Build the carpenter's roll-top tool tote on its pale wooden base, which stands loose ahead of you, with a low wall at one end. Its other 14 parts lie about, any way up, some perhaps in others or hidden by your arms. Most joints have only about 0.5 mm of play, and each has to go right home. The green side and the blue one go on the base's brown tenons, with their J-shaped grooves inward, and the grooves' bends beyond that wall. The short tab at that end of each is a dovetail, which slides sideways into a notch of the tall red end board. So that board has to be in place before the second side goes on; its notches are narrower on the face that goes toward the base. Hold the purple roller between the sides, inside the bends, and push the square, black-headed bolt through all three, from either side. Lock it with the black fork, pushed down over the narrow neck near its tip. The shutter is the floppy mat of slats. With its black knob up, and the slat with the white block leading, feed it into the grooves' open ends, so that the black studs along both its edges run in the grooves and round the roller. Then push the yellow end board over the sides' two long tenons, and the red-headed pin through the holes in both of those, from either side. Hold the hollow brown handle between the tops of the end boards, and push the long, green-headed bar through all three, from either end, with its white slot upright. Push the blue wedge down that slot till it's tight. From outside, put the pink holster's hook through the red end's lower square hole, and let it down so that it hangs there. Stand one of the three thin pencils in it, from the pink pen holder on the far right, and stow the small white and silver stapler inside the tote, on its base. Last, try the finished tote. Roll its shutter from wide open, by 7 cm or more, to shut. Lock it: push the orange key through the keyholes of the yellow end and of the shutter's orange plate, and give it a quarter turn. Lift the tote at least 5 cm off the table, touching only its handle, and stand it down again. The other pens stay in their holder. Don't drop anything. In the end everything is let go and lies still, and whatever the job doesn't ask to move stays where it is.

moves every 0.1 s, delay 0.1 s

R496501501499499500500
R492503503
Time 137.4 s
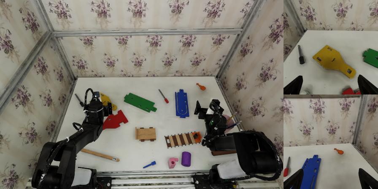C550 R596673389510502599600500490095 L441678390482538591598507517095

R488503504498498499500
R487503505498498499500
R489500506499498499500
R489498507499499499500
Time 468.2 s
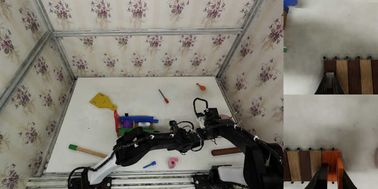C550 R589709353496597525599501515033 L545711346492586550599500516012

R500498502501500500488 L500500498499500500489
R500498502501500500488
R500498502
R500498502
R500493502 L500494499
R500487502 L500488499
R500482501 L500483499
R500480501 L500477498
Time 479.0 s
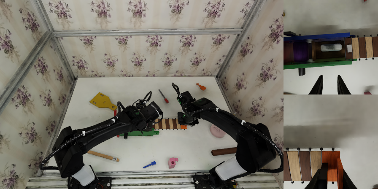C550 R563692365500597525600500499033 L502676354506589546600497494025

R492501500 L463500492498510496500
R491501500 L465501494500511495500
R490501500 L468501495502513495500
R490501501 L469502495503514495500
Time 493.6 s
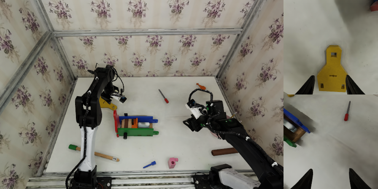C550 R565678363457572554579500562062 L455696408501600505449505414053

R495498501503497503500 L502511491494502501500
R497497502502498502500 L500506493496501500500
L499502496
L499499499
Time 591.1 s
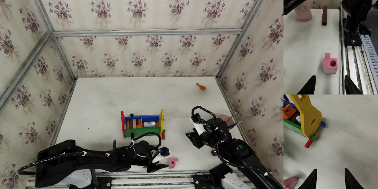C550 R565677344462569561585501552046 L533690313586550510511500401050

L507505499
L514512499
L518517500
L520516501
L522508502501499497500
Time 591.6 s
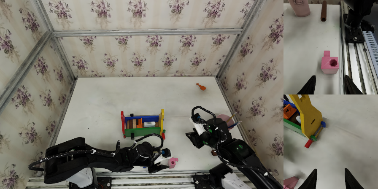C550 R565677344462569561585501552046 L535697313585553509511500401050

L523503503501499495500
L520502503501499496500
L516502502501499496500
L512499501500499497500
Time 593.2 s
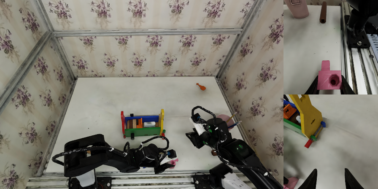C550 R565677344462569561585501552046 L542700314586549510511500401034

L500500500500500500488
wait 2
L500493500
L500486500
L499478500
L499471500
L499476500
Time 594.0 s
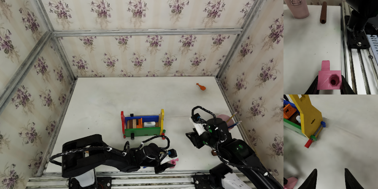C550 R565677344462569561585501552046 L542696314586549510511500401034

L498486500
L496497499
L496500499
L497497499
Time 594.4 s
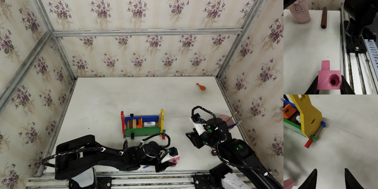C550 R565677344462569561585501552046 L543694314587549510511500401034

L498496500
L498495500
L499495500
L499497500
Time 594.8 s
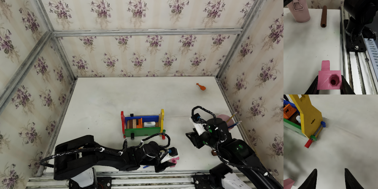C550 R565677344462569561585501552046 L542693314586550510511500401034

hold
hold
hold
L498491501
L496482502
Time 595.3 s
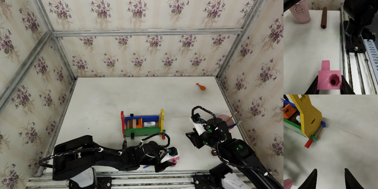C550 R565677344462569561585501552046 L542693313586549510511500401034

L487469504
L480461506
L467460510
L457464511500502503490
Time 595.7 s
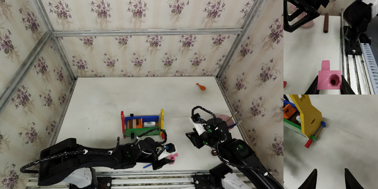C550 R565677344462569561585501552046 L536679316588546512514500401034

L455475509500504505490
L458484507499505506490
L463492503498506507490
L463495503497507507490
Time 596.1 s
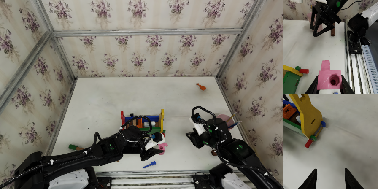C550 R565677344462569561585501552046 L524669321588545515516502401034

L463492504498507505490
L464489504498507504490
L464488503499508503490
L464489502498509502490
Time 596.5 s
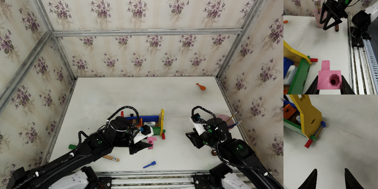C550 R565677344462569561585501552046 L512665327586548516517502401034

L469493500498509502490
L469495499498510501490
L468495500497511501490
L474496499497510500490
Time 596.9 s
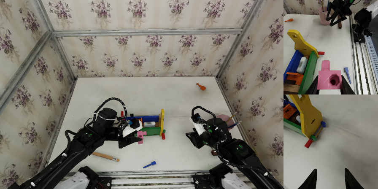C550 R565677344462569561585501552046 L500662332585550516517502401034

L474497500497510500490
L472499500497511499490
L478499498497509498490
L478500499497510497490
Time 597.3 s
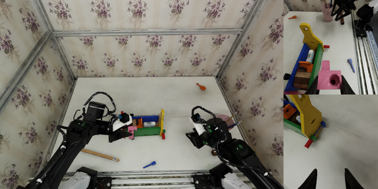C550 R565677344462569561585501552046 L487660339584553516517503401034

L476501499497510496490
L479498501496508496490
L478502503497508495490
L478504502497508495490
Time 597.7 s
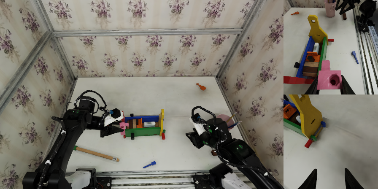C550 R565677344462569561585501552046 L479662342583554512512503401034

L476505506496507494490
L477511510496506494490
L480515510497507493490
L483516510497506493490
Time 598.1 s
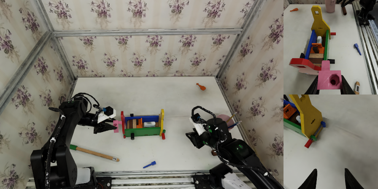C550 R565677344462569561585501552046 L470666348583555510510502401034

L487522511497505493490
L492526511498504494490
L497520506497503495490
L501523505498502495490
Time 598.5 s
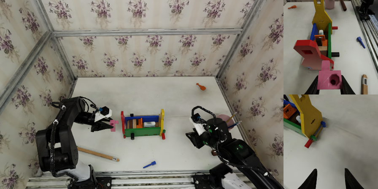C550 R565677344462569561585501552046 L465675354584554506505503400034

L504524502497501495490
L505523500495501495490
L507522498494501495490
L508519497494500495490
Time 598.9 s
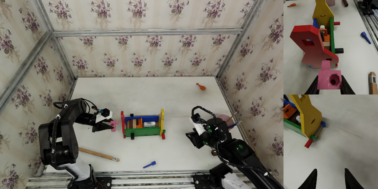C550 R565677344462569561585501552046 L464681356584554507505505400034

L509518495494500495490
L509515494493500494490
L508513494492500494490
L508512493492499494490
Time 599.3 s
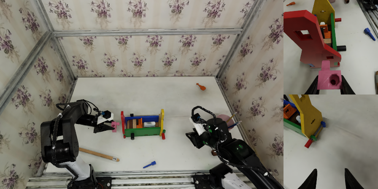C550 R565677344462569561585501552046 L465686357584554507504508400034

L508511492491499494490
L508511491491499494490
L508511492491500494490
L508509491491500494490
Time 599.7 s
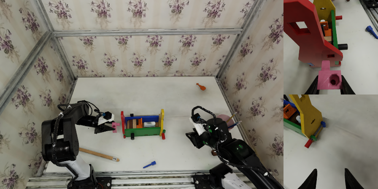C550 R565677344462569561585501552046 L465688358584554508504508400034

L508507490491500494490
L507504490491499494490
L507503489490499494490
L507502489490499494490
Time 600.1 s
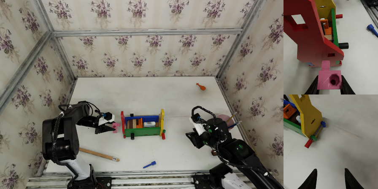C550 R565677344462569561585501552046 L466690358584554508504508400034

L507502489490500494490
L507501490491500494490
L505500492493500495490
L504498494496500496490
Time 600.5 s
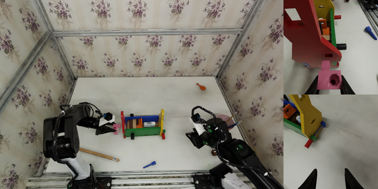C550 R565677344462569561585501552046 L467691356585553505504502400034

L502497497498500497490
L501498499
hold
hold
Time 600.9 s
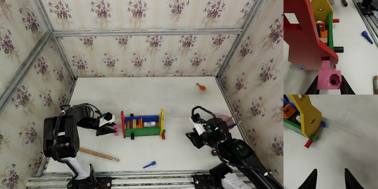C550 R565677344462569561585501552046 L468690355587550503505498400034

hold
hold
L500500502502500501490
L502499504503500502490
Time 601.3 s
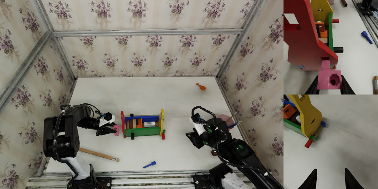C550 R565677344462569561585501552047 L468690355587550503504498400034

L501500503503500502490
L501500503503500502490
L500499503503499501490
L500499503
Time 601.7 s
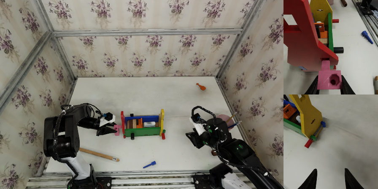C550 R565677344462569561585501552047 L468690355587550503504499400034

L500499502
L500499502
L500498502
L500497502
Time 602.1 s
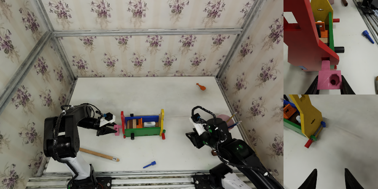C550 R565677344462569561585501552047 L468691355587550504504500400034

L500498501
hold
hold
hold
